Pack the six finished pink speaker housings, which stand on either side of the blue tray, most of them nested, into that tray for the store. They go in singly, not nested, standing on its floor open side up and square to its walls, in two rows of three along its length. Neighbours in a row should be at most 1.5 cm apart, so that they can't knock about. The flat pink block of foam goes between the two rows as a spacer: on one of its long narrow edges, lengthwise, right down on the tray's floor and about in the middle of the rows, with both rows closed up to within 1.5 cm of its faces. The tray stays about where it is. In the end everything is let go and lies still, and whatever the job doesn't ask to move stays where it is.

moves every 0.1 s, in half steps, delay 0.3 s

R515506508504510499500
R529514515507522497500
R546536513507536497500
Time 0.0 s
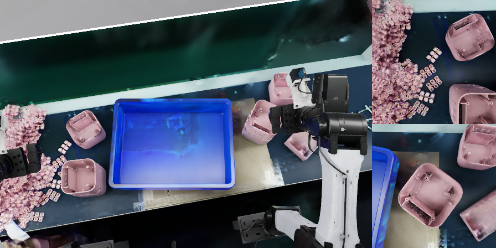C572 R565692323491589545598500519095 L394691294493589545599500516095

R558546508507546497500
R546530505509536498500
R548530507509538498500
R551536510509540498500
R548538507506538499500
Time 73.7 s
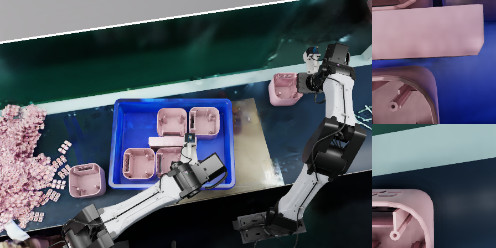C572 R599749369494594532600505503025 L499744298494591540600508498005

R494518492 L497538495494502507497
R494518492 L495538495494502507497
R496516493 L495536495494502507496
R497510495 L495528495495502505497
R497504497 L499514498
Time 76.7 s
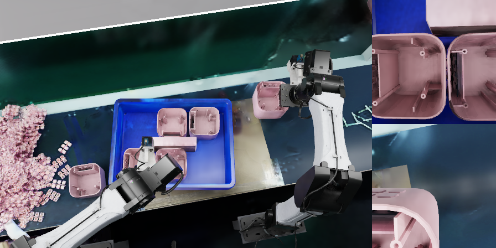C572 R575725346494596529600506501003 L470728290494593537600506501026

R462468454509510498498 L449478488506500491500
R459472449507510496498 L446484485504502493500
R445478436507510496498 L428492475502502492500
R460472453509508498498 L446486485504500493500
R466474453509510498498 L451486482504504493500
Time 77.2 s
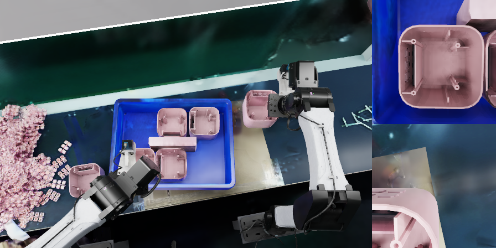C572 R565723337496596528600505499003 L458728286495593537600504503026

R464476450507512496498 L447490481501504494500
R453480438507512496497 L430496473499504494500
R442478433507510497498 L424490474502504492500
R448476434509514498498 L429490471502508490500
R454478436509516496498 L433492472500510492500
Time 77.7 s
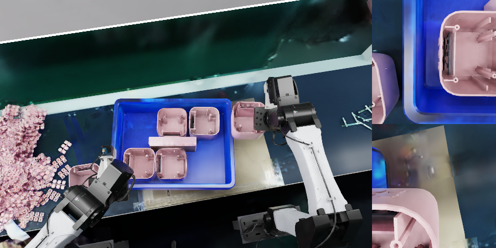C572 R554722327497596529600503499003 L445728283498593536600501505026

R453482439509514498498 L432494474501506494500
R452482441508512500498 L433494478503504495500
R453482446508510500498 L435494480505502497500
R468482460508510500498 L452492485505504497500
R475484467508508500498 L464494487502504499500
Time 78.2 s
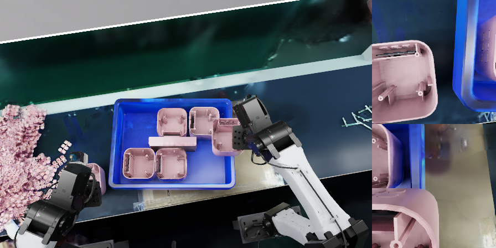C572 R539721313497595530600503501003 L428727279501593538600496509026

R481484475508508502498 L470496489502504499500
R479484476508506502497 L472496489
R482484479508504502498 L474496490502502499500
R487484485508504502498 L481494491
R492484490508504500498 L487494493504502499500
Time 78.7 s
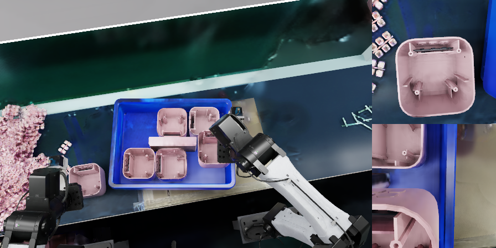C572 R529721305496595530600504502003 L417727276500592538599495513026

R497484495508506500498 L493494496
R500488498508506500498 L493494496
R502492499507506497497 L491494496
R502496499507504497498 L487494495502500499500
R502500499507504497498 L489494495
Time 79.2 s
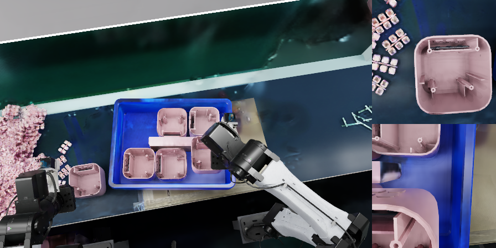C572 R525721301494595529600506503003 L412727275499592538599495514026

R506500501507504497498 L495494497
R505494505509504498498 L500492498
R504488509510502500498 L504492499
R504488509510502500498 L504492499
R504488509510502500498 L504492501
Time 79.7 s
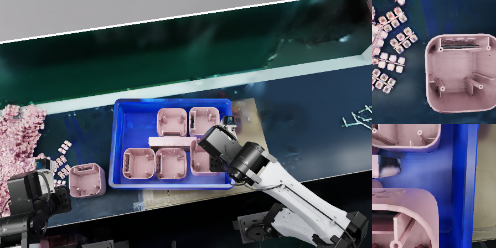C572 R524723299495596528600505502003 L409727274498593538599496515026

R504486509510502500498 L504492501
R502486509508502500498 L502492500
R503488507508502502498 L502494500
R501488504 L500496500
R500490502
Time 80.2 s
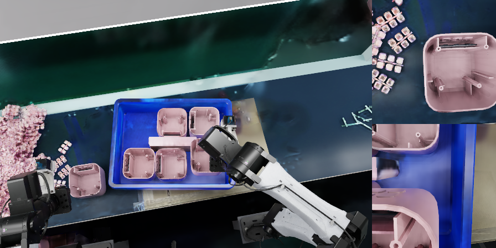C572 R525723300496595530600504501003 L410727274499593538599495514026

R498494500
hold
hold
hold
hold
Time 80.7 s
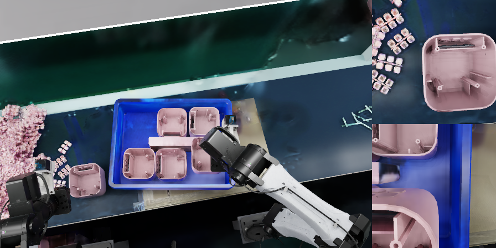C572 R525721300495594533600505501003 L410726274500592539599494514026

R493502504503500505498 L496504518
R486506509506500508498 L490510535502498500500
R482524506506500510498 L482528551500496502500
R483544502504500507498 L477544562496494501500
R488566497 L476560556493494503500
R493578496501500502498 L477570546493494503500
R499582498500502500498 L483568527498496501500
R500580498499502498498 L490560516501496502500
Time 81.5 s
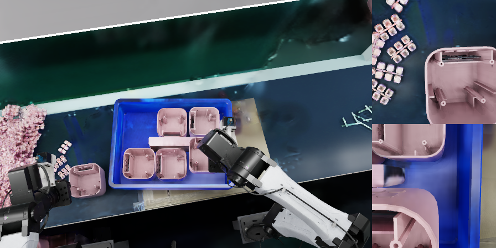C572 R523725301492594535600508501003 L408731280500594535599494515026

R500566502 L493554511
R498560501500500500498 L496550509
R500552502 L496540509
R500546502 L496534509
R500536502499500498498 L496524509
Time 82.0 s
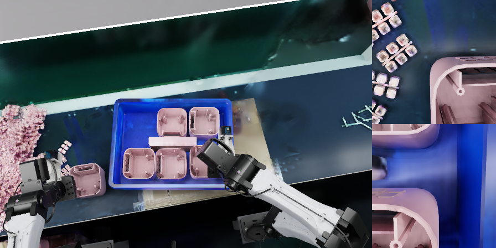C572 R524741299494594533600506500003 L407745282501595530598494517026

R500528500 L496520507
R500520500 L496512507
R504518499 L495510505
R505516497 L495508503
R507516496 L498508501
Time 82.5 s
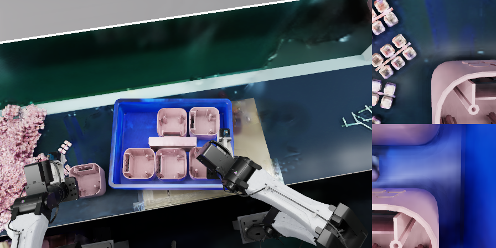C572 R524746299494594533600506500003 L407749282501595531598494517027

R507516496 L498510500
R508516494 L498510500
R507514496 L496508499
R505508497 L498504500
R502502499500500500516 L498502500498500500474
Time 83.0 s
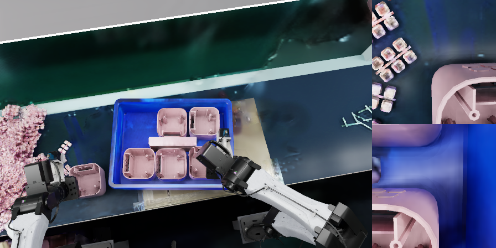C572 R523747299494594533600506500003 L407750283500595532598494517027

R502500500500500500515 L500502500498500500474
R502500500500500500513 L500500498498500500491
R505502497 L500500498
R505502497
R505502497
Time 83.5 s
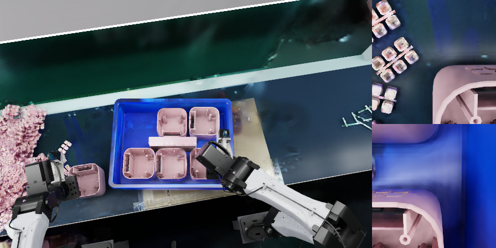C572 R524748299495594533600506500016 L406750283500595532598494518003

R507486496 L503482488494500499498
R510472492499500498500 L506464477490500498498
R512458491497500495500 L506434477492500498498
R510446494 L506408483
R507448496 L504404493
R506434493498496500500 L503390497
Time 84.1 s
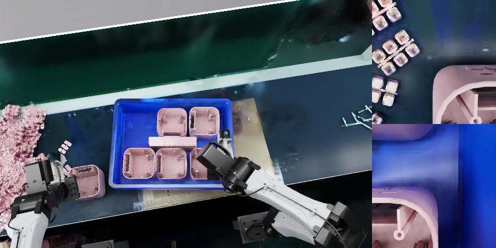C572 R525747298496595532600504500016 L406749281500596528598495518003

R504420493498494500500 L503382495499498498498
R503404503497488505500 L508366516504498501498
R512404509496484509500 L514360534508496502498
R523422507496484509500 L535398545506500499498
R527438506496482509500 L544432549504500499498
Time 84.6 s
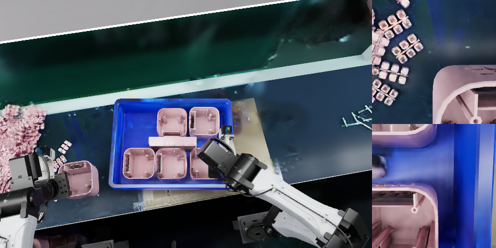C572 R524736299495594533600505501017 L406729282499596529598496519003

R524448504496480509500 L552460551500502498498
R514462501496482507500 L534472537
R511460507498482510500 L535474545507498497498
R512456509499482512500 L539476552509500498498
R519448517501482515500 L554476568511504498498
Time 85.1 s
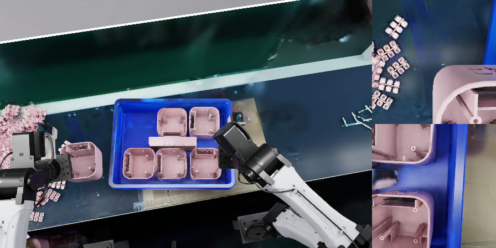C572 R529722303488593534599510505017 L414714293499595530599497514003

R510456511501482513500 L540476557511502496498
R508460510501480513500 L539474561511500496498
R511462515499480512500 L542472565513500497498
R517458523501482515500 L554470576511504498498
R524454530503484513540 L562478576509506498498
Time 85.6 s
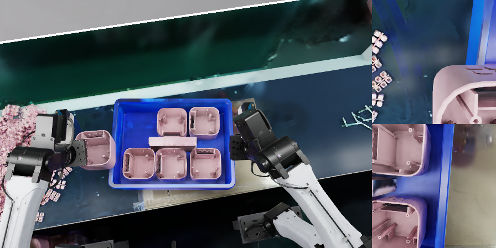C572 R535716308484593534599514509017 L422714302500596528599497511003

R524458528501484513540 L560478576509504498498
R522460528502484511524 L555478571509502498498
R521462525502486511505 L553482570509502498498
R518466521502486509500 L551488570507504497498
R516470518502488509500 L548492567507504497498
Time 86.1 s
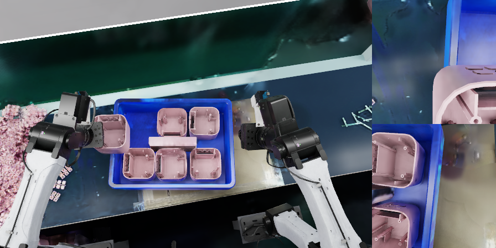C572 R543709314479591536598518511056 L433714315501596529600497506003

R507476512502488509500 L537492552505502497498
R504480511500488508500 L528496539505502497498
R498480508500488508500 L524498530505502497498
R498480510500490508500 L520500527505502497498
R496482507502490509500 L522500528507502496498
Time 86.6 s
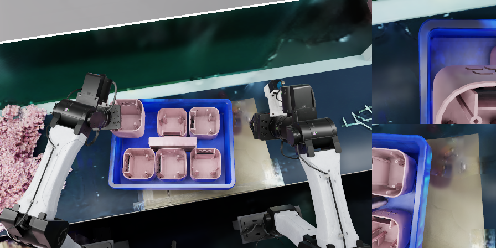C572 R550705319478590537597519512058 L443716328502596530600497503003

R495484505502492509500 L520496529507502496498
R493484504500492508500 L516488528510500494498
R493484504500492508500 L513488524510500494498
R492484506502492509500 L512492517510500494498
R493486504502494509500 L511496515507500496498
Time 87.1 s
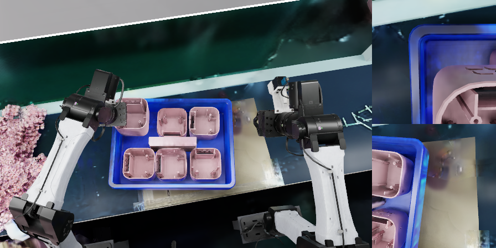C572 R552704321477590536597519514058 L445720331502596527600497502003

R493484504502494509500 L510502511505500495498
R491486504500494508500 L508502508505500495498
R489486504500494508500 L506502508505500497498
R487488503500494508500 L506494508505502495498
R487488503502494509500 L508490510507500496498
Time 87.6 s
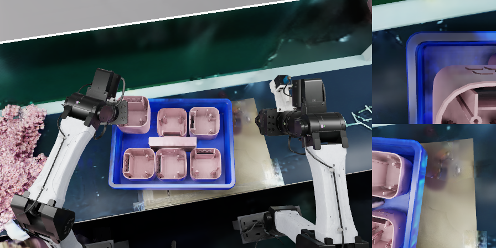C572 R553703322477590537597519514059 L446721332502596528600497502003

R487488503502494509500 L508490508507502496498
R489490502503494507500 L506490508505502495498
R492494500501496504500 L505488505505500497498
R496498501 L505488503
L503488503
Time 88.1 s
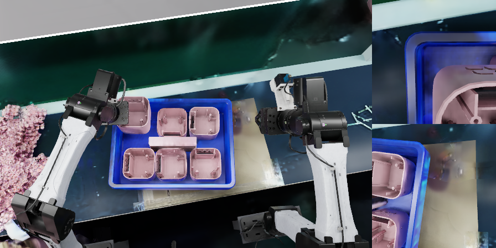C572 R552702322474590537596521516059 L446722333502596529600497502003

L504488501
L504490501
L502490500
L502490500
L500490500
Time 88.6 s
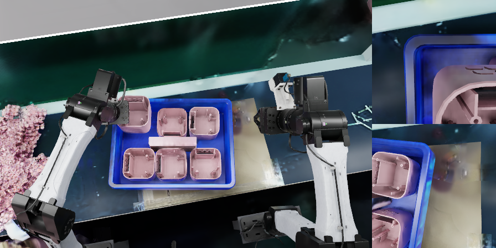C572 R552701322472589536596523517059 L446722333503595530600496502003

L500490502
L500490502
L500490502
L500492500
L500496498
L499496498
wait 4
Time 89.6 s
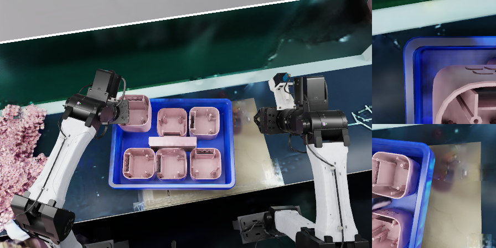C572 R552701322472589536596523517059 L446721333503595531600496502003

hold
L503508507502500499498
L507514516507500497498
L508534518507500497498
L510556519507500497498
L510580511502500499498
L509592506500500500498
L506564508
L504562507502500500498
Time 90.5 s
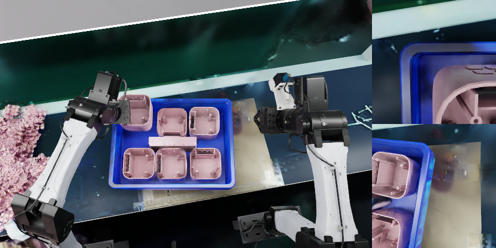C572 R552701322472589536596523517059 L447726335504594533600495502003

L503570505500500500498
L500582498
L499578496
L501564502
L503558505
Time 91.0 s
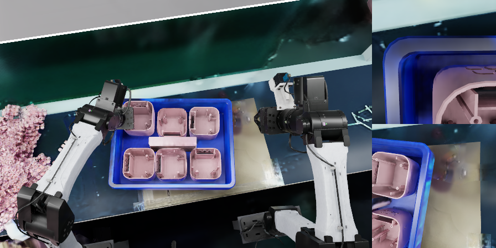C572 R552701322473589536596523517059 L447738334504595532600495502003

L501550502
L500548500
L500542498
L501540496493500503498
L499538496493500503498
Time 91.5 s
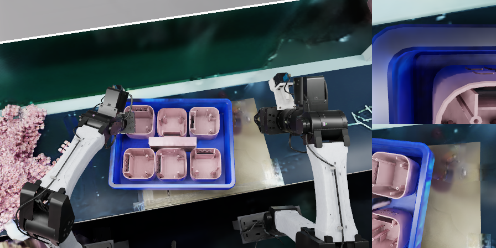C572 R552701322473589536596523517059 L447744334504594533600495502003

L499538494491500502498
L499538494491500502498
L499538494491500502498
L499536494493500503498
L497528493493500503498
L499516496498500501514
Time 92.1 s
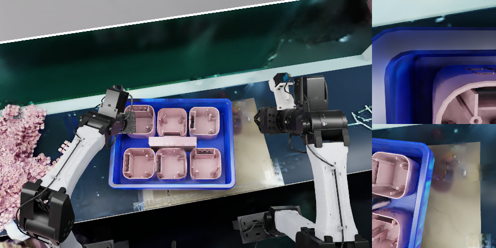C572 R552701322473589536596523517059 L447745334505594533600495502003

L500506498500500500510
L500506498500500502507
L495506495
L495506495
L495504495
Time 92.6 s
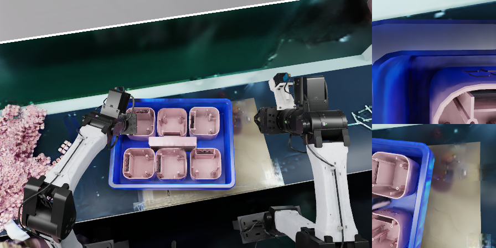C572 R552701322473589536596523517059 L448749334505595532600494502014

L495504495
L492480484493500503500
L490458475489500504500
L492416480493500503500
L496380489498500500500
L486356480506498491500
L470348460510494486500
L451364421506490485500
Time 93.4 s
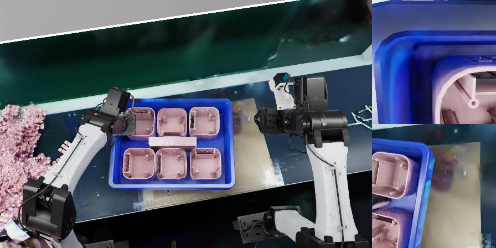C572 R552701322473589536596523517059 L448745332503596527600496502013

L439376403506488483500
L433394392506488483500
L433410383502488484500
L435414392506488485540
L438416399508490485540
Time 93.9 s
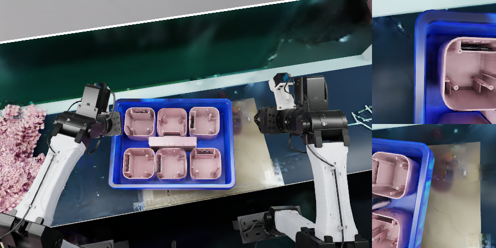C572 R552701322473589536596523517059 L441722323508594533599490506013

L443426412509490488529
L448434424511490490508
L465454440506494491500
L478468454503498495500
L493480470
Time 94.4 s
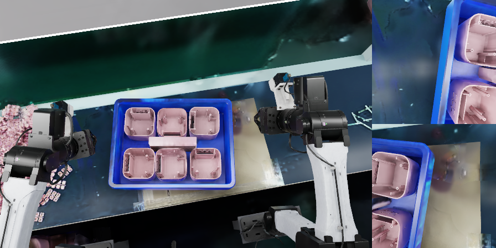C572 R552701322473589536596523517059 L427706306511591539597481517058

L500486482503504497500
L501484488505504497500
L500484490505504497500
L500484490507504497500
L500482490507504497500
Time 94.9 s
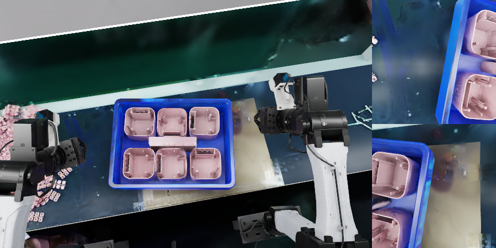C572 R552701322473589536596523517059 L423703300511591540596480521060

L500484492507504497500
L501490494
hold
hold
hold
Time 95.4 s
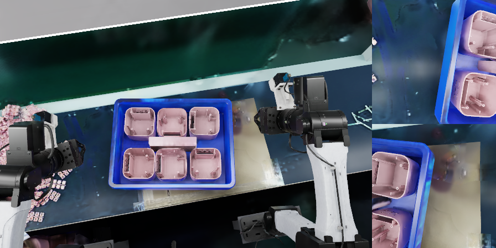C572 R552701322473589536596523517059 L423701299512590542596478519060

hold
hold
hold
hold
hold
